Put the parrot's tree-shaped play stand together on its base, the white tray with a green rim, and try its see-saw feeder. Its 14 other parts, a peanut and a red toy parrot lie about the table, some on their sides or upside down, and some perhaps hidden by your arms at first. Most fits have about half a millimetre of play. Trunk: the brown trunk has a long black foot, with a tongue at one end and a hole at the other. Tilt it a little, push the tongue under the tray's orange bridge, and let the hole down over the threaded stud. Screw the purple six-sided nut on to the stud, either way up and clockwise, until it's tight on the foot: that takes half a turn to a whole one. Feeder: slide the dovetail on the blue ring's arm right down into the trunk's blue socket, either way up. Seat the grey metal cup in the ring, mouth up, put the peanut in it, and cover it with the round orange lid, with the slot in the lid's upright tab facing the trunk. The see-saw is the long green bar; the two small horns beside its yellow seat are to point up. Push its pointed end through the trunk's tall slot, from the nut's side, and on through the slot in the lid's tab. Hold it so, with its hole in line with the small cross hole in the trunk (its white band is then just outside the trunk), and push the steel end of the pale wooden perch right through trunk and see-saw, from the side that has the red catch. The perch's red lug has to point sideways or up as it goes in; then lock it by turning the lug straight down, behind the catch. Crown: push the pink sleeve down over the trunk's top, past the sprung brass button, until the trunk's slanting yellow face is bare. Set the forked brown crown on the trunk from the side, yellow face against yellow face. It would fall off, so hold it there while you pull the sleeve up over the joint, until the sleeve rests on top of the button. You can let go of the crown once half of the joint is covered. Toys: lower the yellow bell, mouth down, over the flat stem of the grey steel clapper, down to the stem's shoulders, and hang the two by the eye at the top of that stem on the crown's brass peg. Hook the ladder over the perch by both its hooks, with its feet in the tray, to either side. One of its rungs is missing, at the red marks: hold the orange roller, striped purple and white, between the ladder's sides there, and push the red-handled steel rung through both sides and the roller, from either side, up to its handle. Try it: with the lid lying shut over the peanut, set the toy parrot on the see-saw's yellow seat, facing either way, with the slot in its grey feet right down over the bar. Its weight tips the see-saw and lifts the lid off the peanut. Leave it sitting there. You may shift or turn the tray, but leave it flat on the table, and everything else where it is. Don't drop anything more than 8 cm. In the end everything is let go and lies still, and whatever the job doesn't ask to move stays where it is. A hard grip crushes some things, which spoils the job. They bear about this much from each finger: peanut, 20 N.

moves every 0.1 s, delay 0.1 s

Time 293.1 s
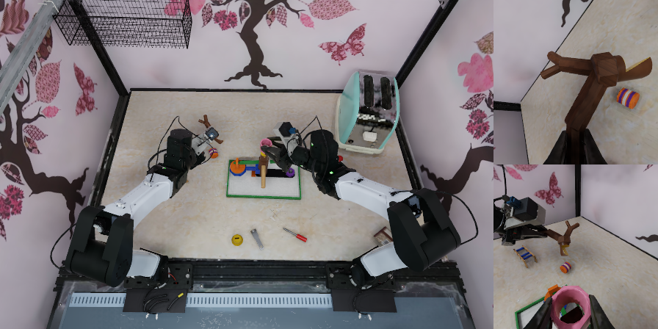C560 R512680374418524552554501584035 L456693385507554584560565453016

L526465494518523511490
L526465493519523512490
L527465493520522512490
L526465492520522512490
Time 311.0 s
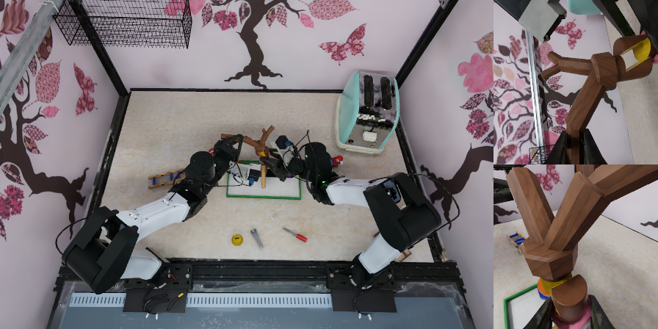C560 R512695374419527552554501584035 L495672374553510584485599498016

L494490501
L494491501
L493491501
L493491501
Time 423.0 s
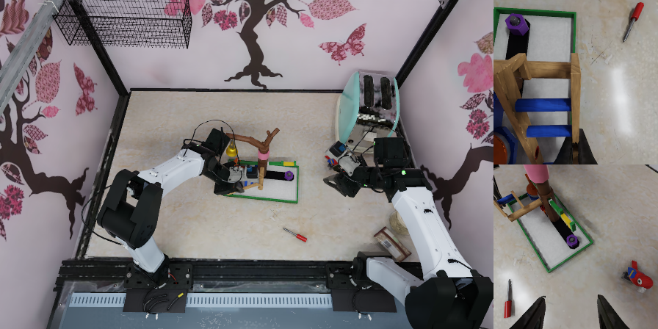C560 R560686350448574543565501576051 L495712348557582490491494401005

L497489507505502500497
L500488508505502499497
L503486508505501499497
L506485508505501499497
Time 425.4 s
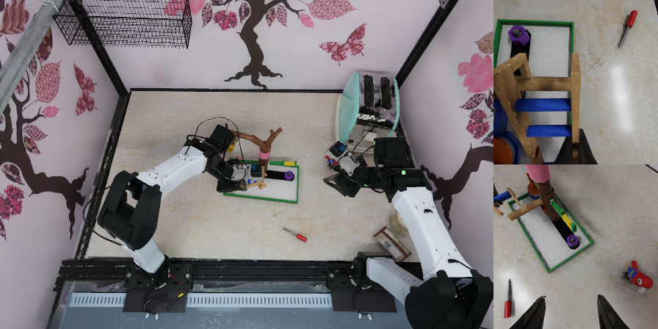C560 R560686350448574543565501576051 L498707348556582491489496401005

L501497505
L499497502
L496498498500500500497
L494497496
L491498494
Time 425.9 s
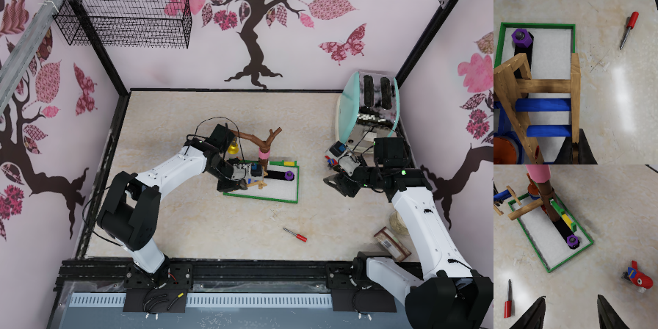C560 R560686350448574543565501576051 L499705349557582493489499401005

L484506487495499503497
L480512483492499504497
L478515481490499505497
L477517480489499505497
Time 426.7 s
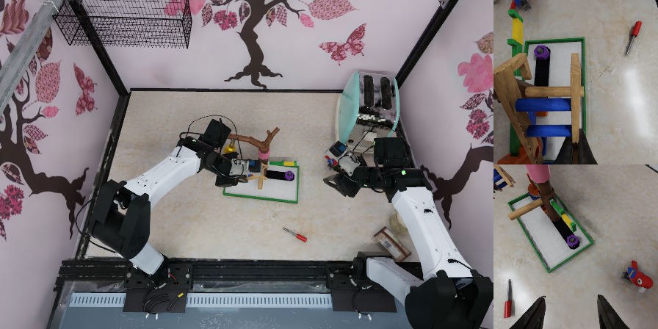C560 R560686350448574543565501576051 L498699351561579500488509401005

L472520473486499506497
L471520472485499506497
L474520473485499506497
L474521473485499505497
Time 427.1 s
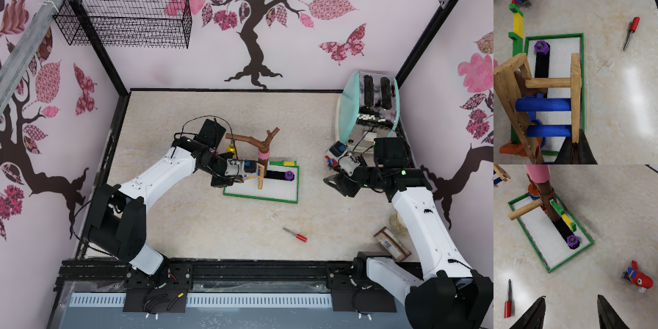C560 R560686350448574543565501576051 L495698351560580501488510401005

L475521472485500505497
L475521472485499505497
L476519472485499505497
L476519471485499504497
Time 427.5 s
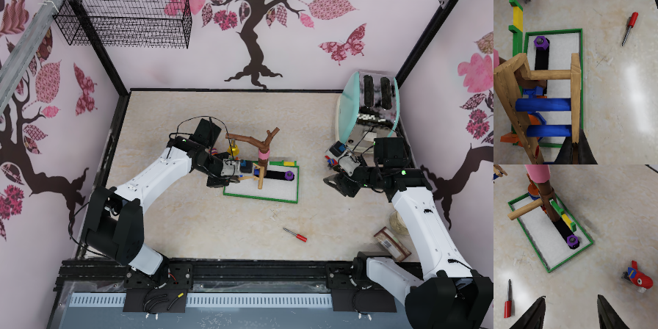C560 R560686350448574543565501576051 L492697350560580501488510401005

L475519471484499504497
L478521472484499504497
L482521473484500504497
L485521473484500504497
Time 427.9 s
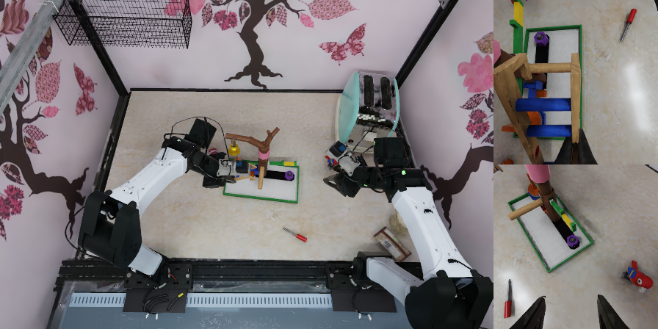C560 R560686350448574543565501576051 L489697350559581502489511401005

L485521473484500504497
L486521474484499504497
L486521475485499503497
L488518477486499503497
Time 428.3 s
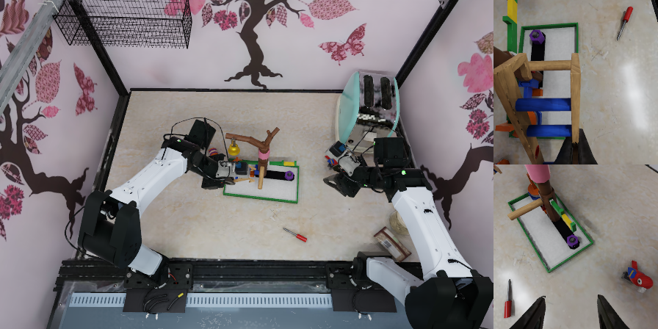C560 R560686350448574543565501576051 L488698348558581499488508401005

L491513483489500502497
L496507489493500502497
L498505493495500501497
L499504496497500501497
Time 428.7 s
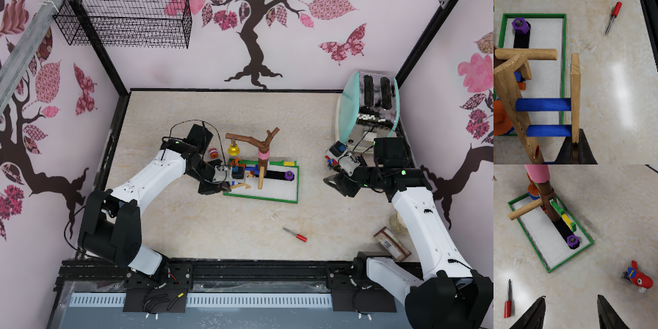C560 R560686350448574543565501576051 L485701344557582493489499401005

L499503498
L500502500
hold
hold
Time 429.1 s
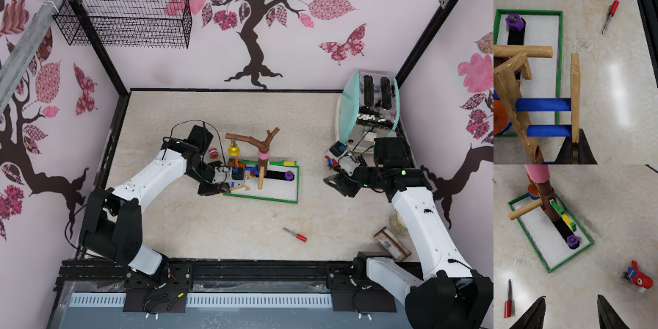C560 R560686350448574543565501576051 L485702343556582491489497401005

hold
L499506494500501506497
L497513488500501511497
L492520483501501519497
L487524480502501524497
L483524481505500528497
L480523482508499530497
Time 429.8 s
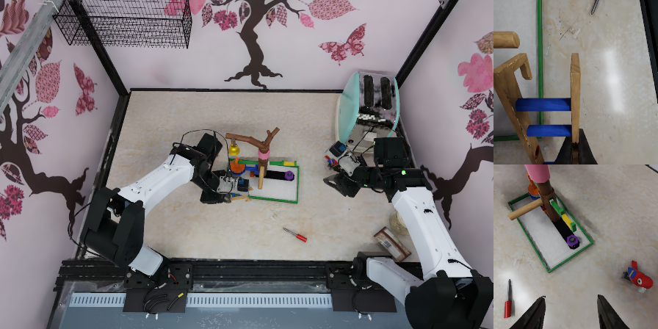C560 R560686350448574543565501576051 L485709337543589487484493401005

L485520480508499526497
L490517480508498520497
L493510489507497513497
L495509494508497510497
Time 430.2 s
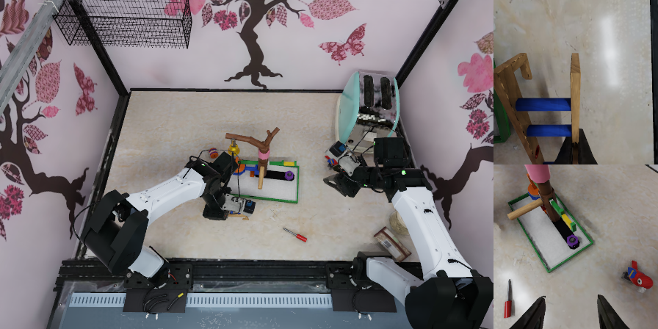C560 R560686350448574543565501576051 L482716327520597488481492402005

L497508499508497508497
L497510498508497507497
L498507500508498506497
L498506504508497504497
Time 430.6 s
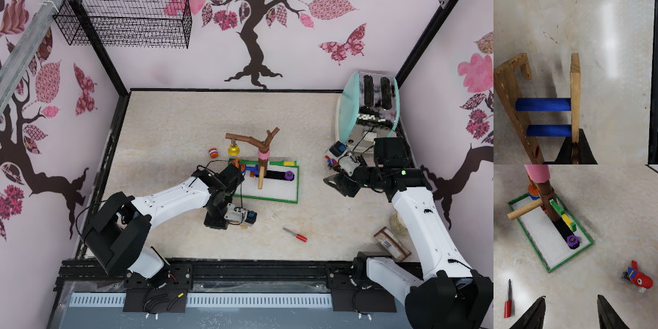C560 R560686350448574543565501576051 L481721322512599490481492402005

L499504507508497503497
L499505507507498503497
L500505506507498503497
L500506505507499503497
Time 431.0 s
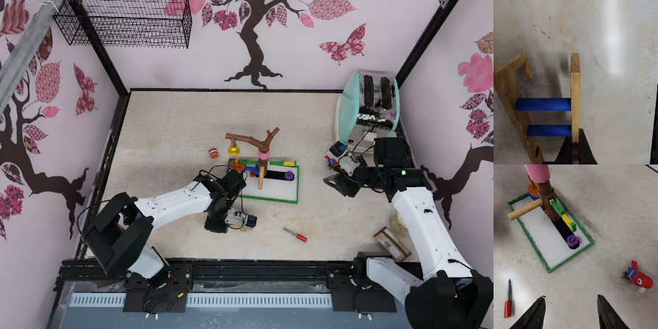C560 R560686350448574543565501576051 L480723322509599492481494402005

L499507505506498503497
L499506505505498503497
L499503507505498502497
L500501507505498502497
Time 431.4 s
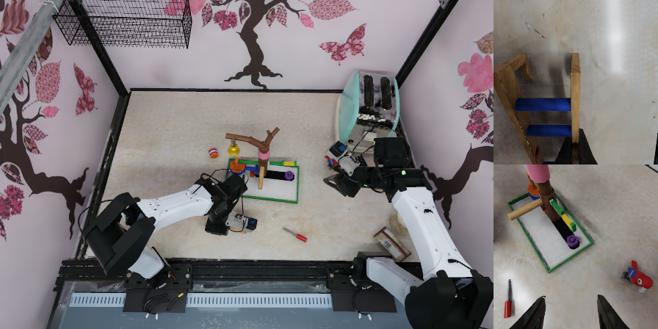C560 R560686350448574543565501576051 L480725321508600494481496402005

L499500507505499502497
L499500506504499502497
L499500506504499501497
L499500505503499501497
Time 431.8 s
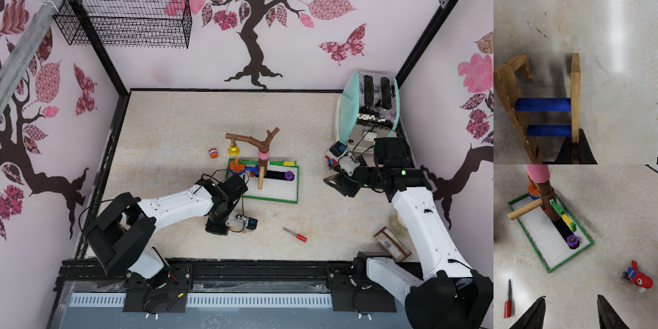C560 R560686350448574543565501576051 L480725322507600496482497402005

L500499504
L500499502
hold
hold
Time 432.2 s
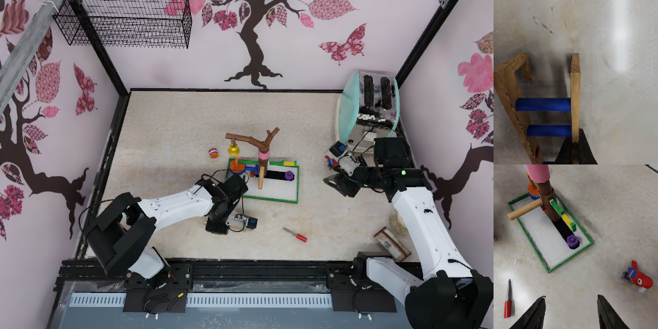C560 R560686350448574543565501576051 L480726323506600498482499402005

hold
L501500500
L501502501
L501503501
L500504500
L500504499
L499504498
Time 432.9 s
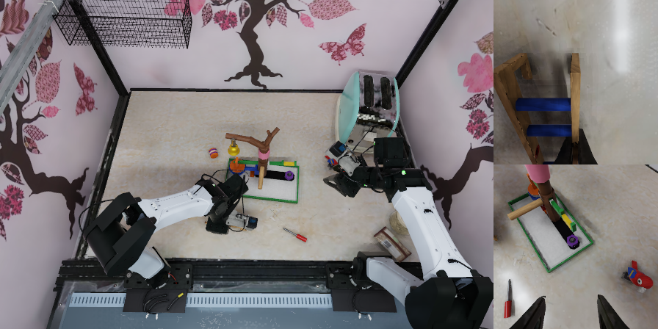C560 R560686350448574543565501576051 L480726323507600499482500402005

L498504498
L498504498
L498504497
L499503498
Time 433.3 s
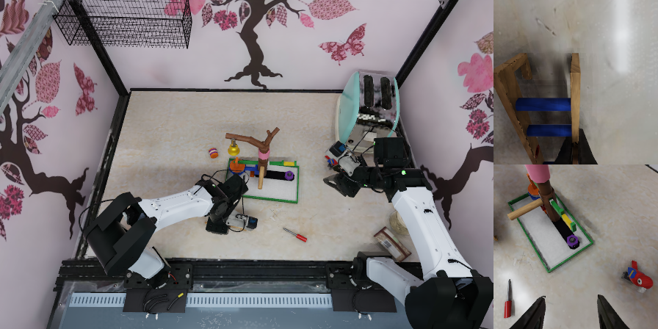C560 R560686350448574543565501576051 L480726323506600498482500402005

hold
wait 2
L500501499500500500527
L500501499500500500527
L500500499500500500521
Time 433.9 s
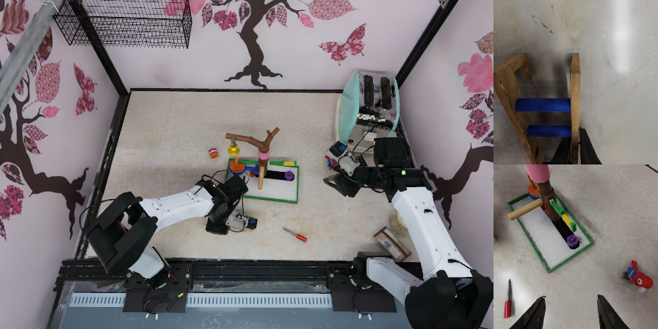C560 R560686350448574543565501576051 L480727323506600498482499402019

hold
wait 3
L500492502
L500486503
L499480504500500498500
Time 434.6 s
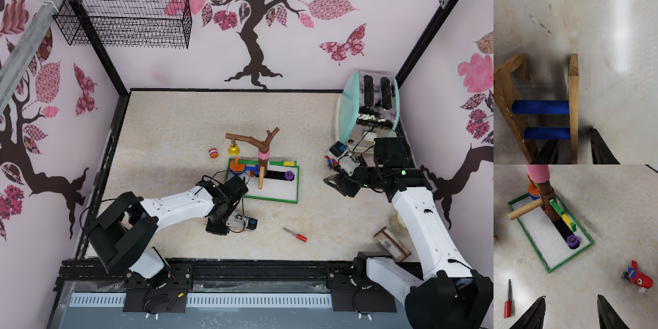C560 R560686350448574543565501576051 L480727322506600498482499402031

L499473506500500496500
L496471507498500492500
L492472506496501490500
L490475506495502486500
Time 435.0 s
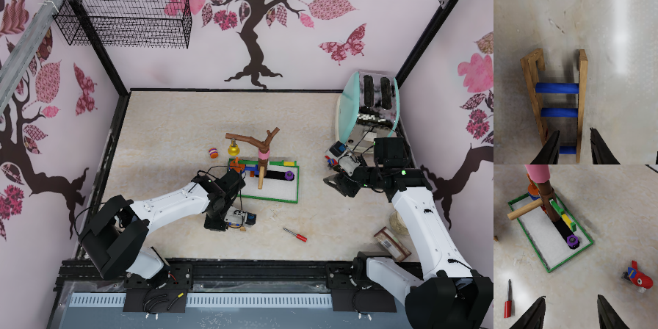C560 R560686350448574543565501576051 L479721324510599498485499401031

L491477505495504483500
L493482506496505480539
L496488504498506480539
L499493500499506484527
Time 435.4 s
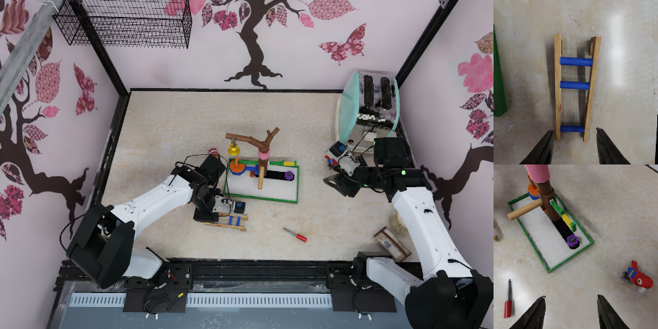C560 R560686350448574543565501576051 L475716328524597494487497401052

L503498498500506487507
L505500500501505489500
L504503502502504489500
L504504503503503490500
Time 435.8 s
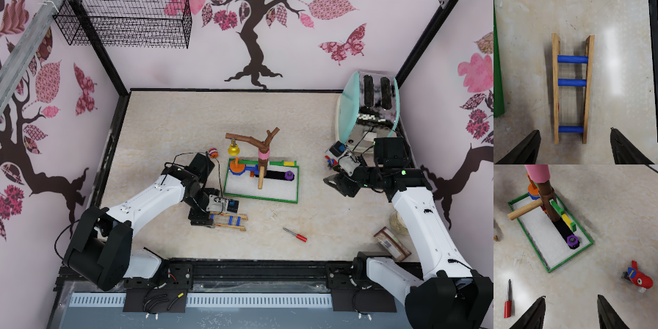C560 R560686350448574543565501576051 L473717328534594491485496401069

L504503503503503491500
L505499504503503493500
L504496504503502494500
L503496503502502496500
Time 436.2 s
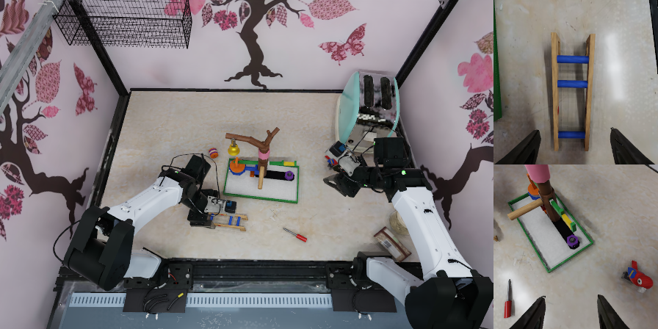C560 R560686350448574543565501576051 L474718328538592491484497401069

L502497502501502496500
L502497501501502497500
L502497501501501497500
L502498500
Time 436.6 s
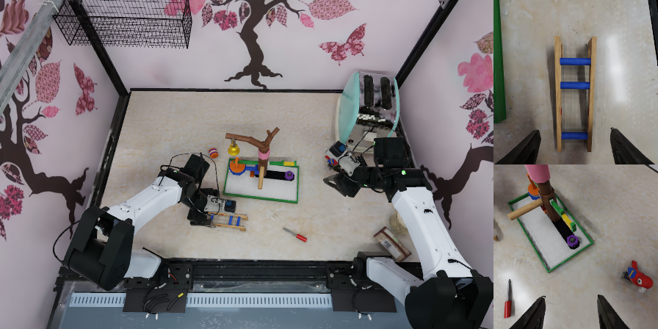C560 R560686350448574543565501576051 L474718328540591492483499402069

hold
hold
hold
hold
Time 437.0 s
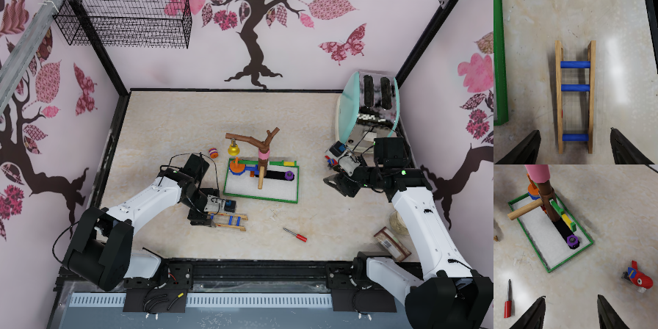C560 R560686350448574543565501576051 L475717328542590492482499402069

hold
L501505500
L503509501
L505514500
L507516500
L507516500
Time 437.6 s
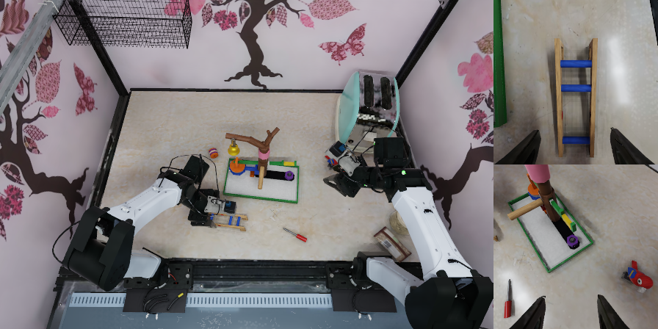C560 R560686350448574543565501576051 L475720329542590493482501402069

L507514501
L506512502
L506512501
L505510500
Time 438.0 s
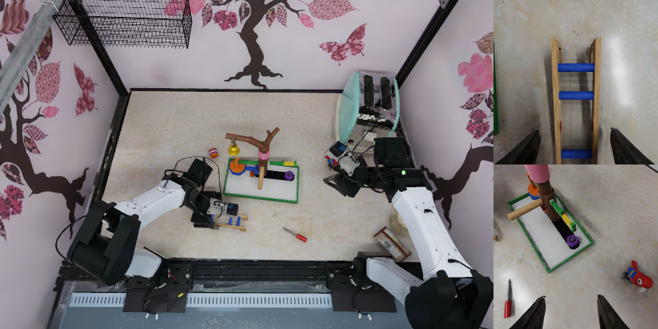C560 R560686350448574543565501576051 L476723328543590493481501402069

L505510499
L504510500
L503509499
L502507499
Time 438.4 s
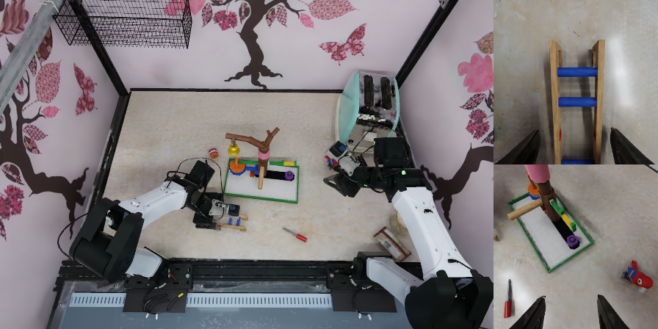C560 R560686350448574543565501576051 L478725328543590493481501402069

L501505499
L501505499
L501505499
L500504499
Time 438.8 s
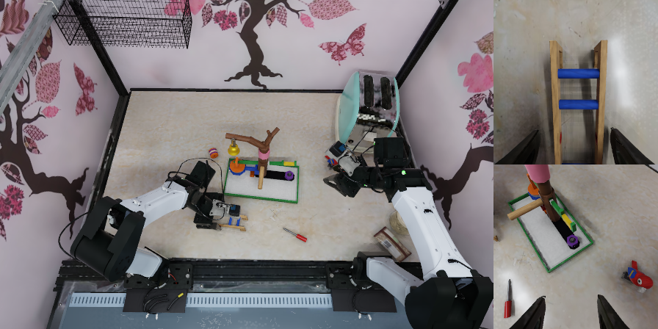C560 R560686350448574543565501576051 L478726329543590493482501402069

L499503500
L499501501
hold
L499500501501500501460
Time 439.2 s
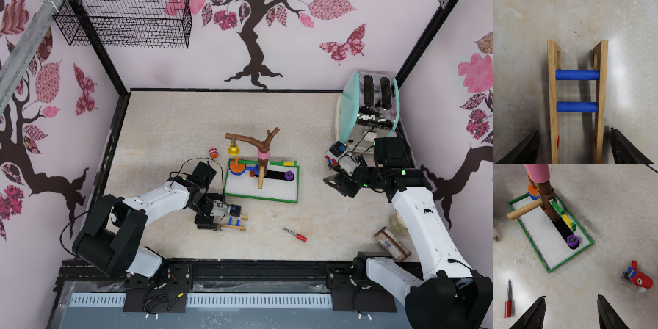C560 R560686350448574543565501576051 L478726328543590492483499402069

L499500501501500501460
L500500500501500500460
L500500500501500500460
L500500500501500500460
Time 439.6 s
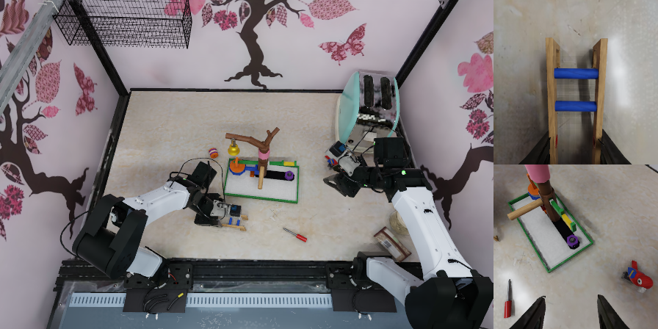C560 R560686350448574543565501576051 L478727328542590492483500402043

L499500500501500500460
hold
hold
hold
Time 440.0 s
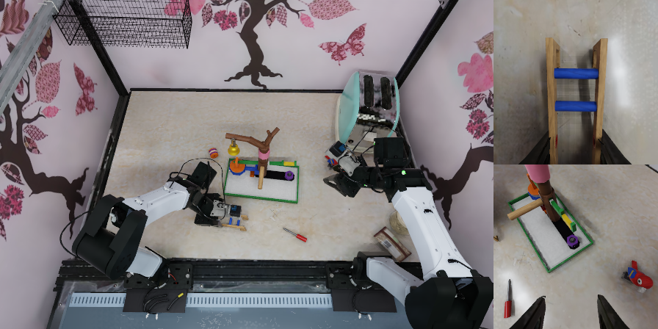C560 R560686350448574543565501576051 L478727328542590493483500402043

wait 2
L500497500
L501493501
L501487501500500499490
L502481502
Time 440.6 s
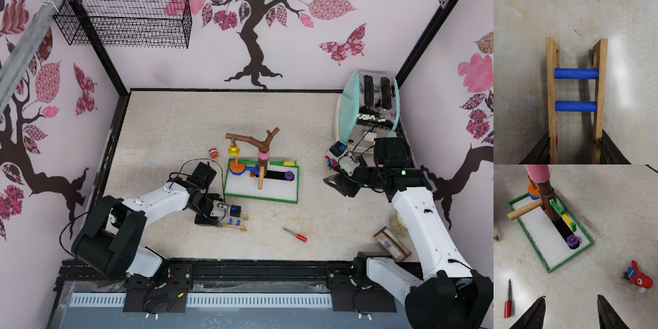C560 R560686350448574543565501576051 L478726328542591493483501402043

L507474506499499492490
L513469511497499487490
L519466514495499479490
L525463515493500473490
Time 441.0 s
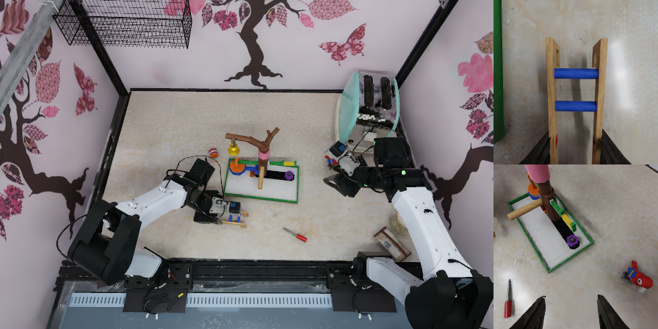C560 R560686350448574543565501576051 L479721330546589494485501401043

L528463516493501469490
L530463518494502467490
L526469522496502468490
L522474527499501470490
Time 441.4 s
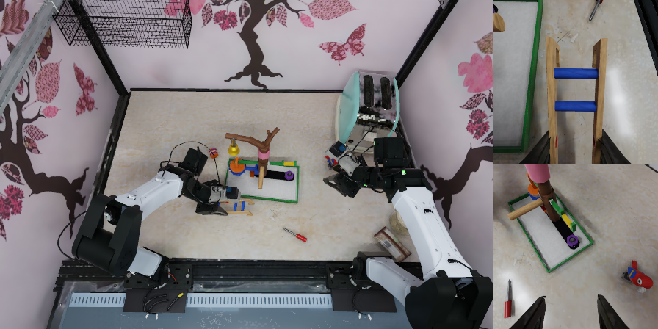C560 R560686350448574543565501576051 L484714335565575490488497401043

L521479532500501475490
L522481534501501479490
L525481537502502483490
L525482536502501487490
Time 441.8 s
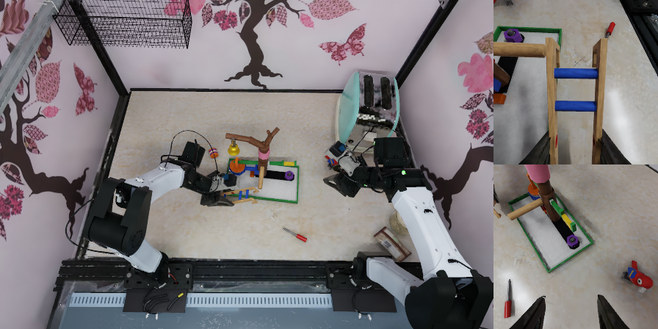C560 R560686350448574543565501576051 L488713342577563489489496401043

L521484530502501490490
L519488524501501492490
L517492518500501493490
L516495516499502494490
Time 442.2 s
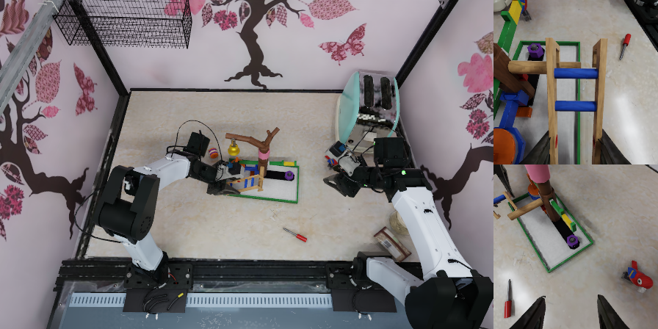C560 R560686350448574543565501576051 L493711352581558491490499401043

L513494513499501494490
L512495510500501494490
L510498507500501495490
L510501505500502495490
